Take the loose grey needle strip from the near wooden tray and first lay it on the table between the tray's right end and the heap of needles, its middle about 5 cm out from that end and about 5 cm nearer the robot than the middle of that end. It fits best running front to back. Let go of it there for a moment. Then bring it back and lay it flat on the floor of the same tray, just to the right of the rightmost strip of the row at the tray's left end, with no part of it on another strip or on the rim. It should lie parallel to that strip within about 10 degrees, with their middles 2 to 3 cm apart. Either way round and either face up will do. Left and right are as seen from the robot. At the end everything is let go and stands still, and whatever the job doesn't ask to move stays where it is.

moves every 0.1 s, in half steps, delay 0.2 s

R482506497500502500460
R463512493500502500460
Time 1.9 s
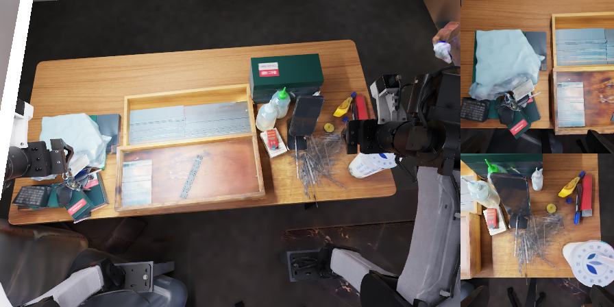C571 R576641310495589545600502506092 L404639299497587549600500506092

R417524484500506500472
R390524478506512499491
R364526474510522499500
R362526478512534500500
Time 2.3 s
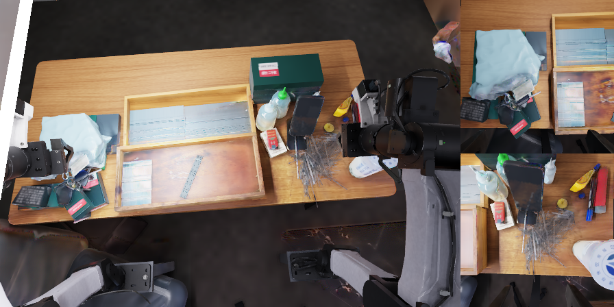C571 R565645308493591541599503511047 L404639299497587549600500506092

R361532484512544500500
R364536491512550500500
R363548495512554500500
R363552497512556500500
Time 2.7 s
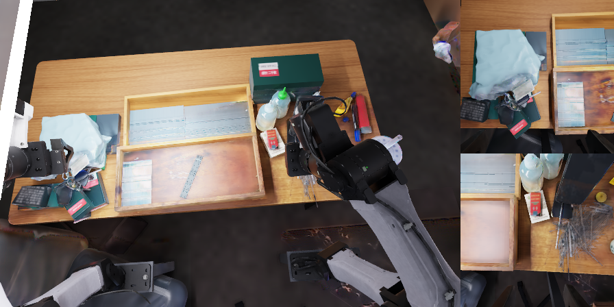C571 R537651300495591542599501511045 L404639299497587549600500506092

R359546496516554502500
R355538497518552505500
R355542493517548507500
R358550490516544504500
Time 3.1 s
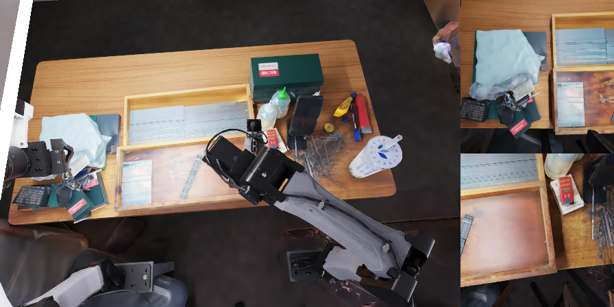C571 R511663296505591541600496495045 L404639299497587549600500506092

R367558485514540502500
R375564484512536498500
R404560482509530493500
R427556486508524489500
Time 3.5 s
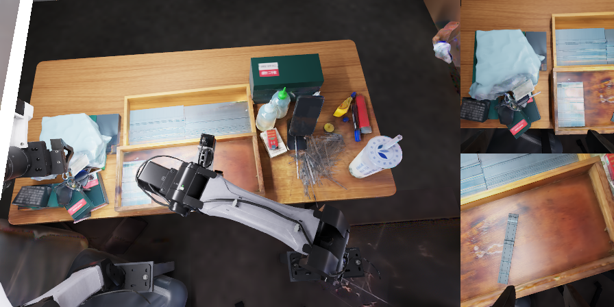C571 R482674294507589545598502480045 L404639299497587549600500506092

R463538489506520487500
R485526494506514487500
R513510496504510484500
R525502497505506482500
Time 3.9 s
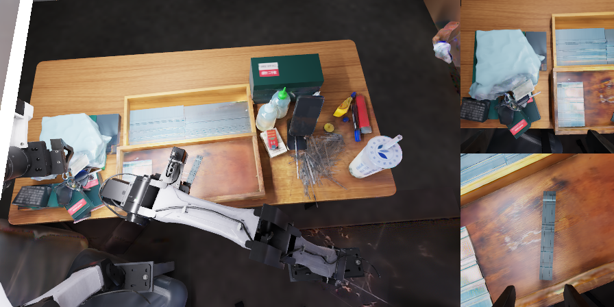C571 R464684291509589545595505470045 L404639299497587549600500506092

R528498500505504482500
R526500500505502482500
R526504500505502482500
R526506500505502482500
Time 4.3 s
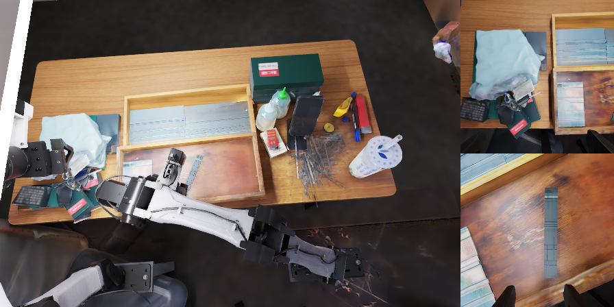C571 R463684291510589545594506468045 L404639299497587549600500506092

R522504499502502484500
R518502499502500488500
R512498500501500494500
R508498499
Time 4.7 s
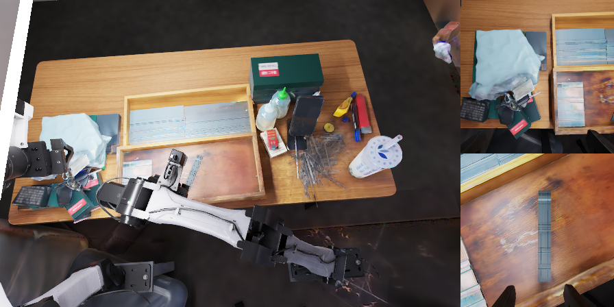C571 R465685291515587546594501467045 L404639299497587549600500506092

R506498499
R504498499
hold
hold
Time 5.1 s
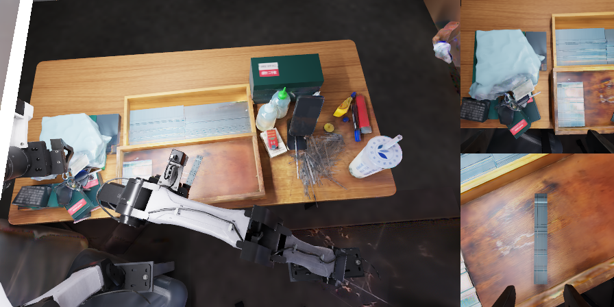C571 R466685291517587547594499467045 L404639299497587549600500506092

hold
R500496500
R498494500
R496492499
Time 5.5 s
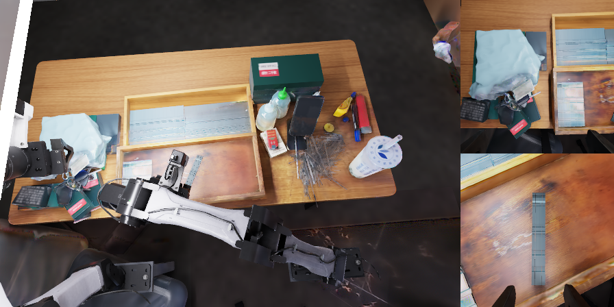C571 R467686291518587546594498467045 L404639299497587549600500506092

R496490499
R496490499
R500508514
R506524527499502504500
R511552548
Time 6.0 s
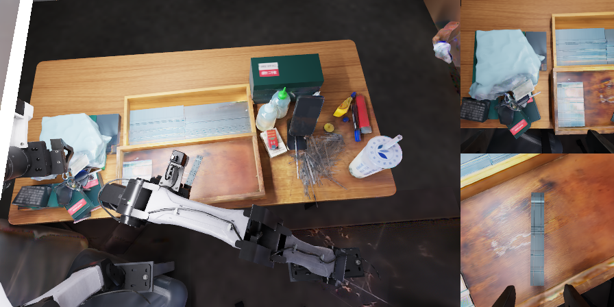C571 R467686290519587546594497467045 L404639299497587549600500506092

R510572568501504506500
R504572567503502508500
R492560555504500513500
R481538534504496513500
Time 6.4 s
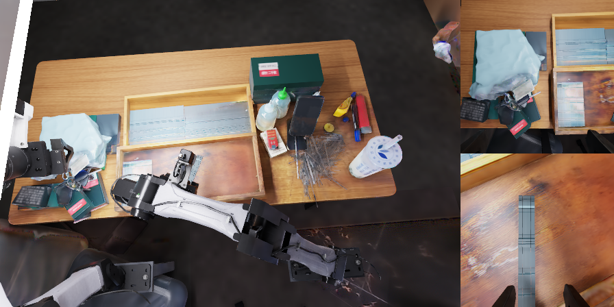C571 R472695295523587544593493465045 L404639299497587549600500506092

R477522523504496513500
R477510517503496510500
R484508512503496508500
R487504508501498506500
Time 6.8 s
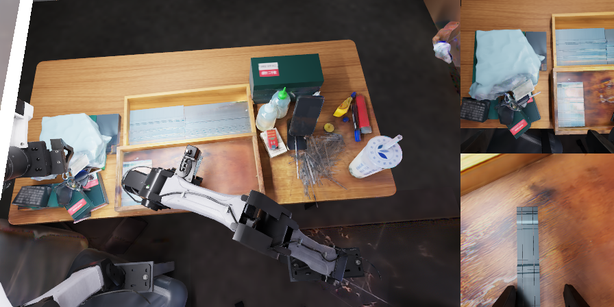C571 R472702300521587545593496464045 L404639299497587549600500506092

R491504507
R491502507
R491502507
R491502507
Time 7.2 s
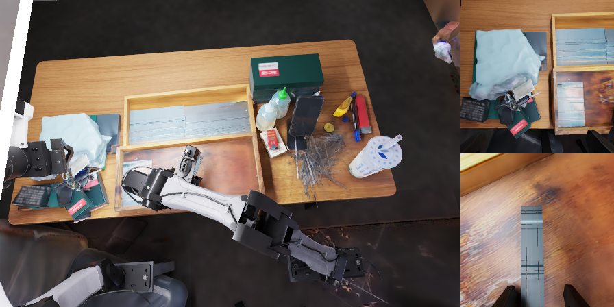C571 R472702300520587546593497464045 L404639299497587549600500506092

R495502505
R497502504
hold
hold
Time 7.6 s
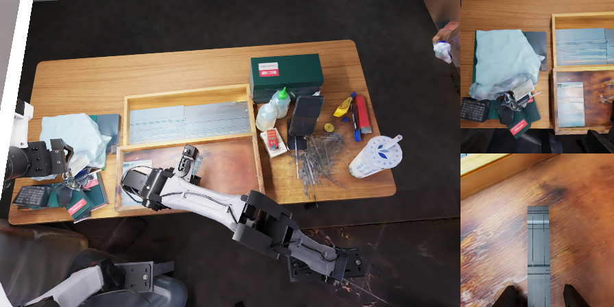C571 R470702301518587546594499465045 L404639299497587549600500506092

hold
hold
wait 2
R500502498498500500460
R500502498500500500460
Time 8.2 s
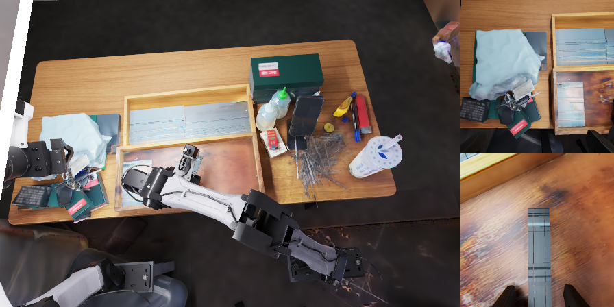C571 R471702301518587546594499465045 L404639299497587549600500506092

R500502498500500500479
R500502500500500500482
R500500500500500500482
R500500500500500500482
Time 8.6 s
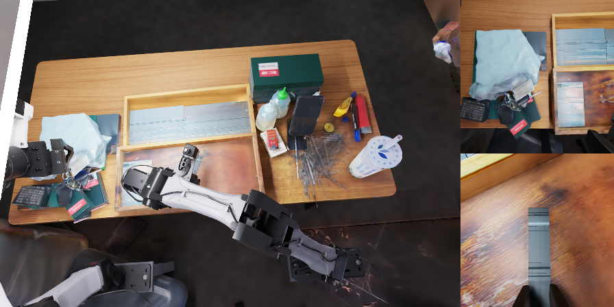C571 R471702301518587546594499465019 L404639299497587549600500506092

R497484506
R494468513
R496426530
R506394543
R569420526497488490490
R634468499495478481490
R676504473493466479490
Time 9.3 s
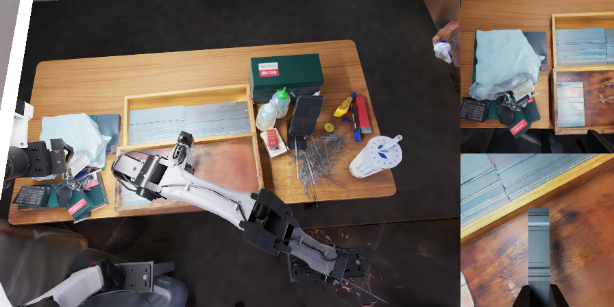C571 R467688307510587549593509465019 L404639299497587549600500506092

R648482481502458500490
R619470491508450515490
R610474496510446516490
R610486496508448513490
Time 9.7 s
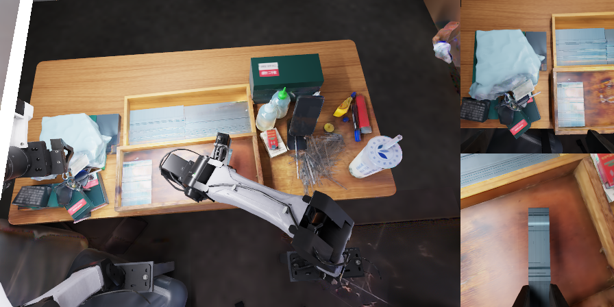C571 R499688301517588544597493478019 L404639299497587549600500506092

R614492494507448509490
R612500492507458507490
R611506490507464507490
R569538496507472505490
